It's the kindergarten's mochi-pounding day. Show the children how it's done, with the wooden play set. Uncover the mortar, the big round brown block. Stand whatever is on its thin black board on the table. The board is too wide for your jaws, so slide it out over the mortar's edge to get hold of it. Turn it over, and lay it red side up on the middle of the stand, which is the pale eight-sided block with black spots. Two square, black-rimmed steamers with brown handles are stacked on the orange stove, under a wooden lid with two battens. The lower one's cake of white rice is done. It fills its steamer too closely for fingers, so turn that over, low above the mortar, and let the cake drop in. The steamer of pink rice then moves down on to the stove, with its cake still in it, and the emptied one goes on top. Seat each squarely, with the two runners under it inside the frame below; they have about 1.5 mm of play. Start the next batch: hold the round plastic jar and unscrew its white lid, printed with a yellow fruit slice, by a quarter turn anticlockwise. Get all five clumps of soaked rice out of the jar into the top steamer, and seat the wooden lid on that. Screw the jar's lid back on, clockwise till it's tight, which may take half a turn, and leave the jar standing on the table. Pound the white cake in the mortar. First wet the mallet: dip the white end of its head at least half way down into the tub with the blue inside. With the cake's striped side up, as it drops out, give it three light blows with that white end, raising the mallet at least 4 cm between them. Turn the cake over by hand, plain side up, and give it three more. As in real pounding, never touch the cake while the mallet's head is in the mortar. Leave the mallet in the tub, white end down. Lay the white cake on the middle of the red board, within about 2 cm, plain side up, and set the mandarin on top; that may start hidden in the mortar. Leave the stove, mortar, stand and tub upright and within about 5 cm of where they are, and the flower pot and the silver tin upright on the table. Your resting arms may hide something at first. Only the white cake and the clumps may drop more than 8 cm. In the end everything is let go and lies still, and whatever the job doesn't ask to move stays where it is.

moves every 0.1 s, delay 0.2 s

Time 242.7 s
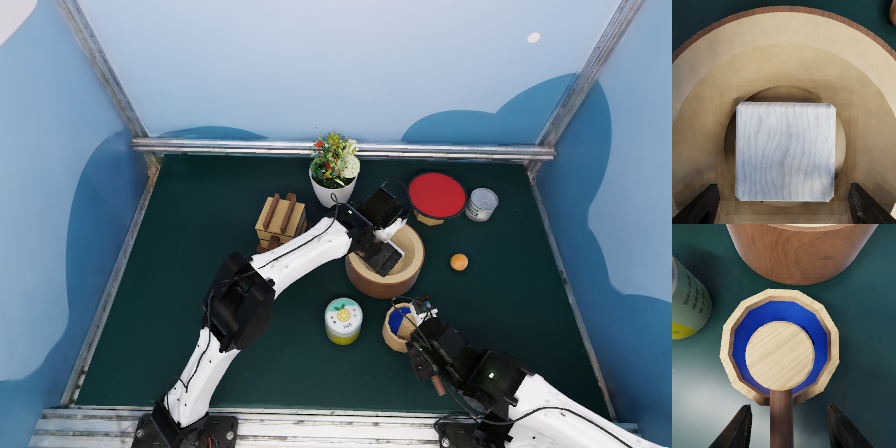C556 R548707313481582554594500534051 L528707364532591528569498428085

R497500499 L481447496511498489500
L475452492510498490500
L475452493511498489500
L475451495512498488500
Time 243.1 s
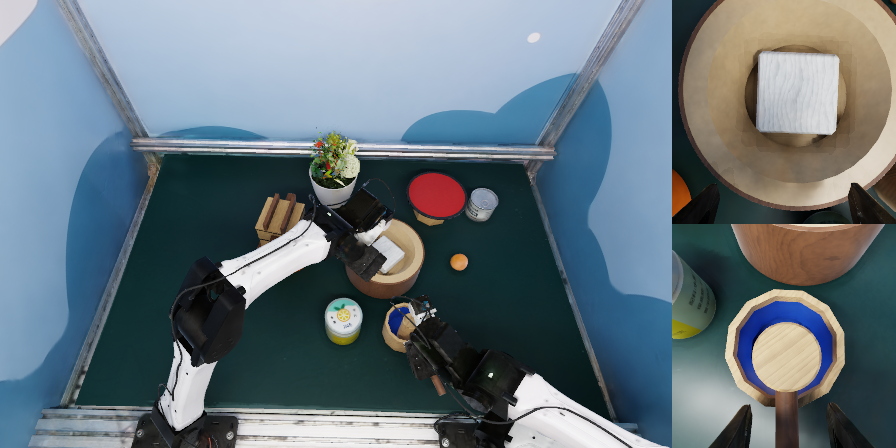C556 R547707313479582554594501535051 L518701357531591528570498429085

L475453494512499488500
L488458501512500488500
L488461499512500490500
L485464496511500491500
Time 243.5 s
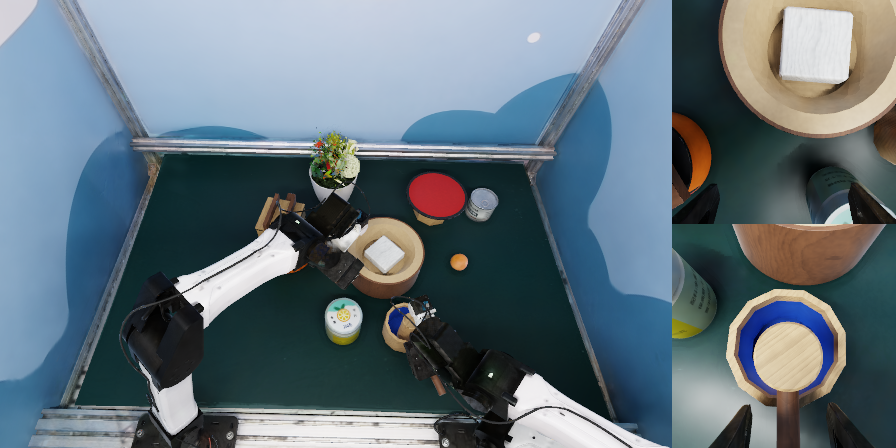C556 R547707313479582553594501535051 L505695351531590530573497432086

L476466490510500492500
L483465496510500492500
L483464497511500492500
L484467496510501492500
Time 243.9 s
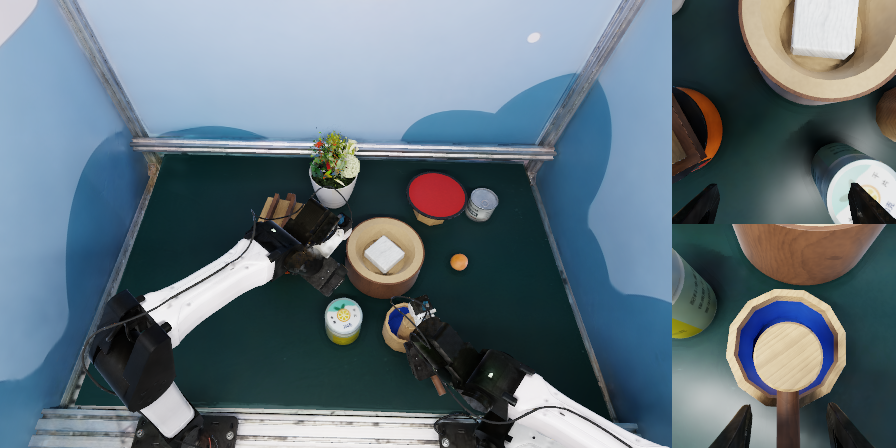C556 R547707313479582553594501535051 L497692346531590532574498433086

L481472493509501493500
L484470496510501493500
L491471499510501493500
L494474501509501493500
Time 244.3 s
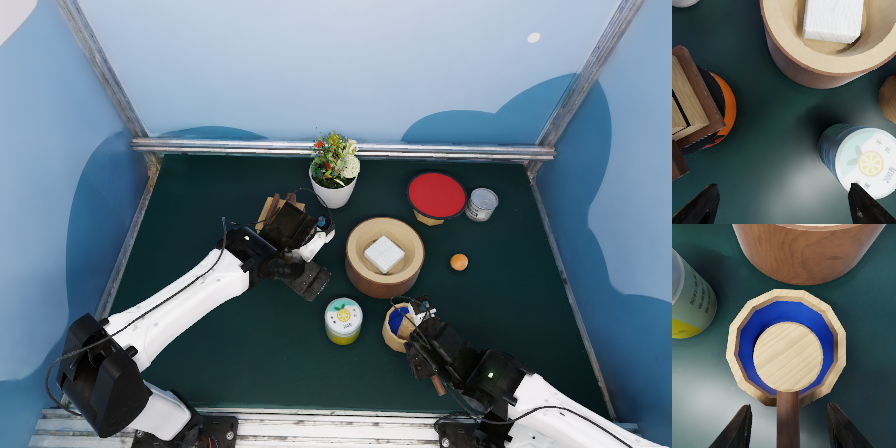C556 R547707313479582553594501535051 L489688342532589534575498434086

L496477502509501493500
L496478502509501494500
L497477502509502494500
L498476504509502494500
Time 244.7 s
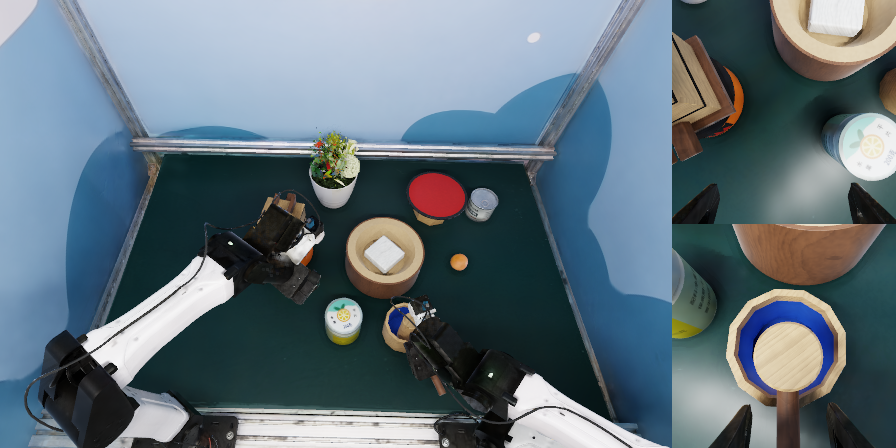C556 R547707313479582553594501535051 L485686340532588535576498435086

L497477504509501493500
L498478504509501494500
L500479504509501494500
L503479506509502494500
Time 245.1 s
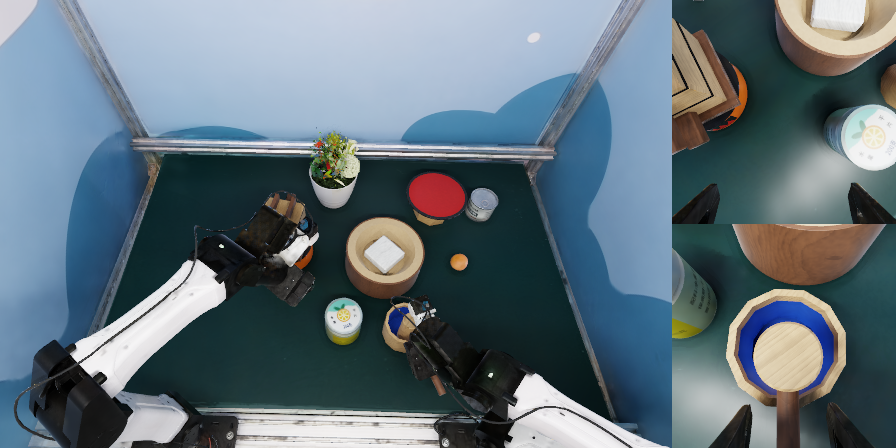C556 R547707313479582553594501535051 L482685339532588535576498435086

L504480507509502494500
L504481508509502494500
L505481508509501493500
L505480508509501493500
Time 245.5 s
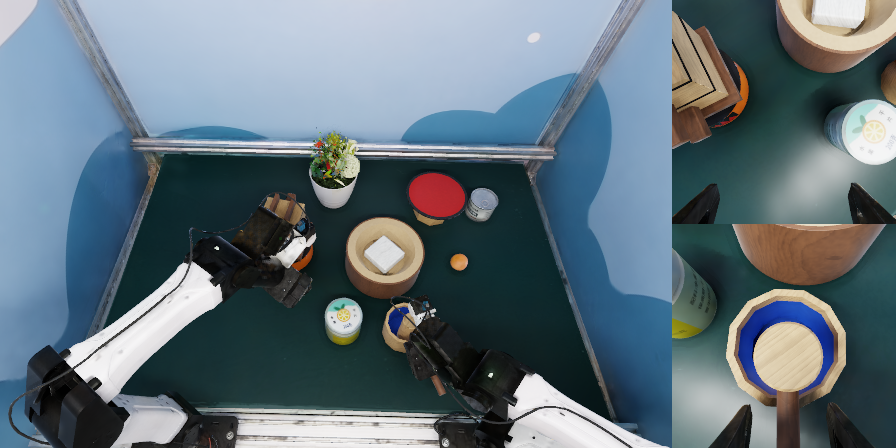C556 R547707313479582553594501535051 L481684338532588535576499435086

L506481509509501493500
L507485509507501495500
L506492508504501497500
L504497505
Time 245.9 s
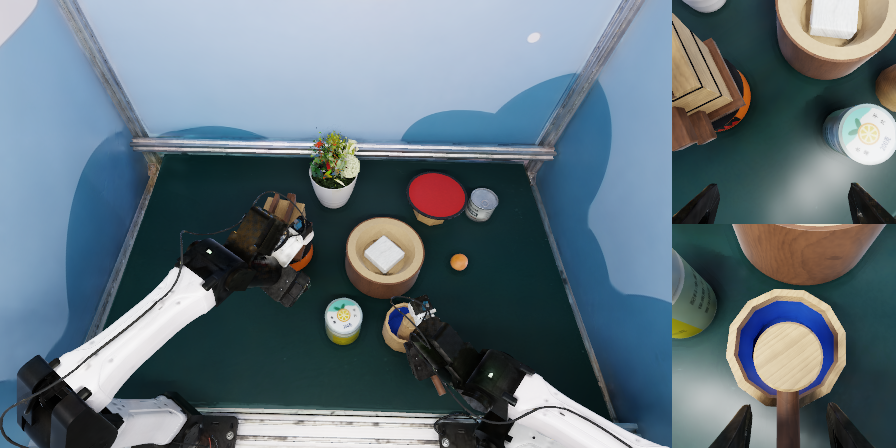C556 R547707313479582553594501535051 L481681338536585539575499434086

L502499503
L501499502
hold
hold
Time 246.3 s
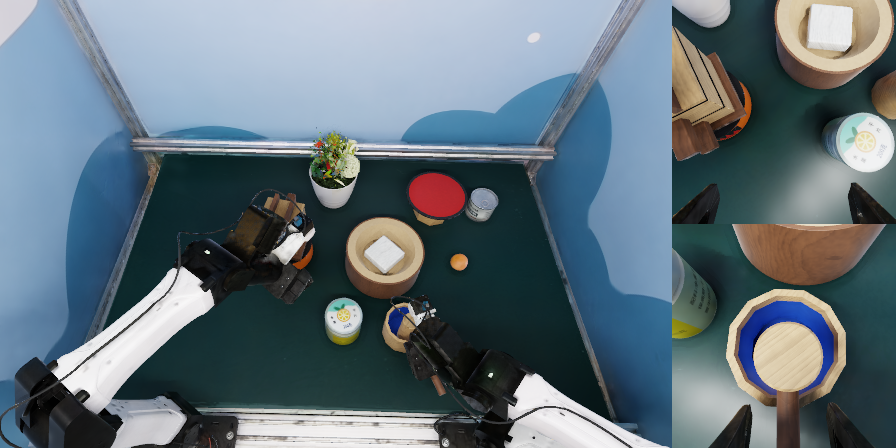C556 R547707313479582553594501535051 L482679339538583541575499434086

hold
R500499501500500501460
R500499500500500501460
R500499500500500500469
R499500500500500500487
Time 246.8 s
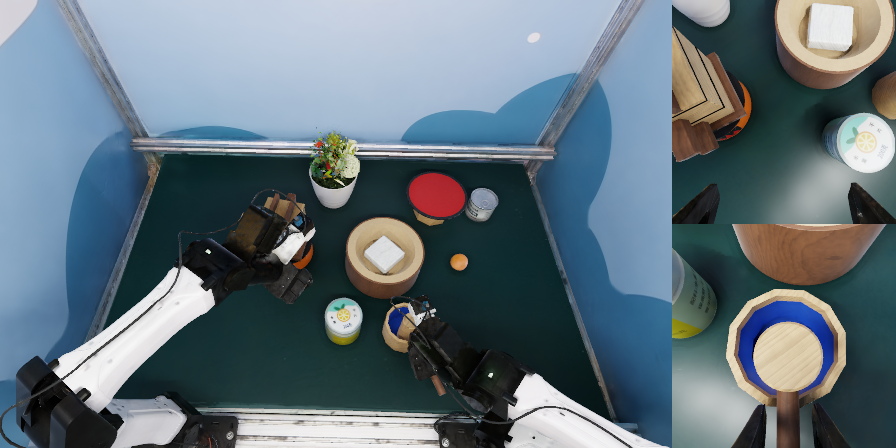C556 R547707313479582553594501535023 L482680340538583541575499434086

R500500500500500500488
R500499500500500500488
R499484501501500501490
R498469501
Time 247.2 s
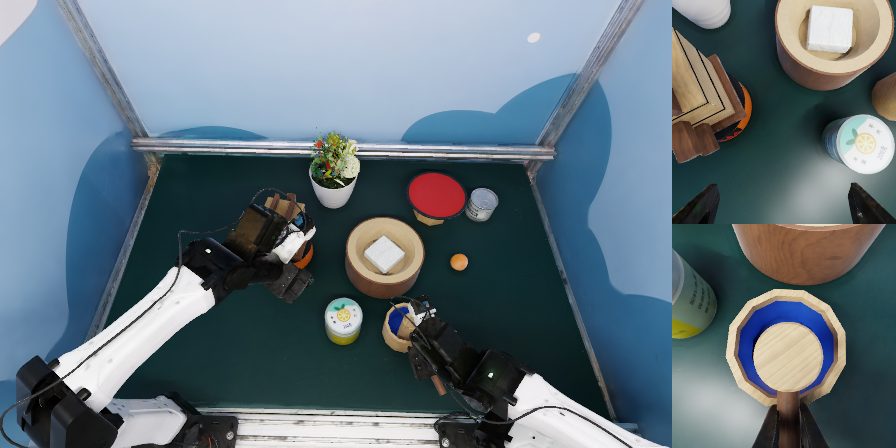C556 R547707313479582553594501535014 L482679340538583541575499434086

R499454501
R500448500500500501490
R503459497
R505471494497500497490
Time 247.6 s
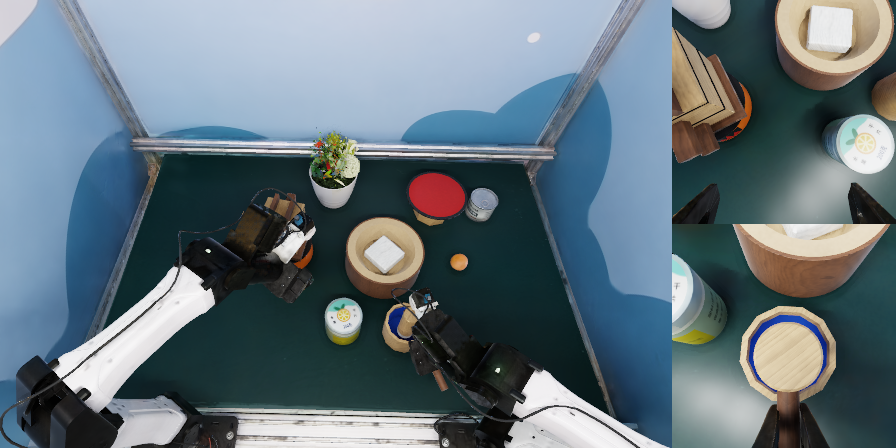C556 R546697314478581554594502535014 L482679340538583541575499434086

R506489493497500496490
R505497495497500497490
R504502497
R502500499
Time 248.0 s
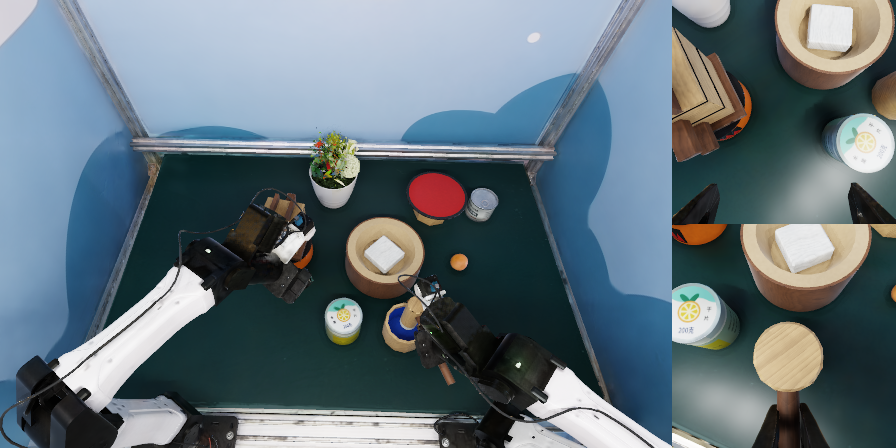C556 R546687313478581554594502535014 L482679340538583541575499434086

hold
R499498500
R498497500
R499498501
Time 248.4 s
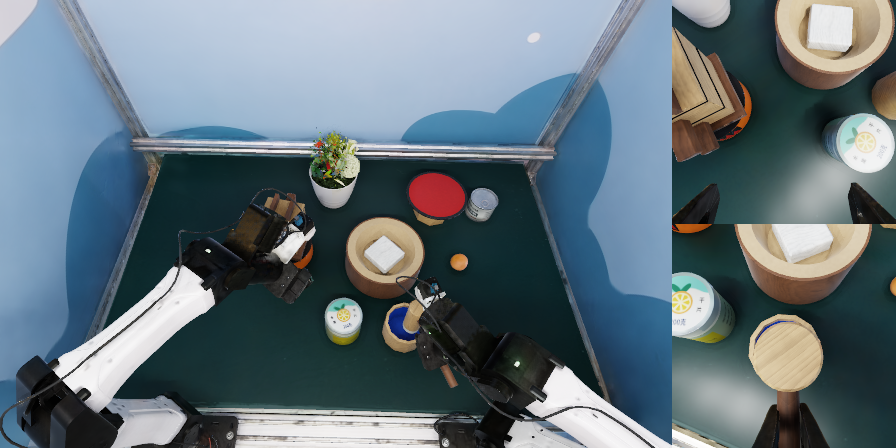C556 R547688313480583553594500535014 L482679340538583541575499434086

R499498501
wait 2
R496490511501500502490
R492482521502501503490
R488472537503501502490
R484470546503500501490
R483473548502499501490
R484478546502499502490
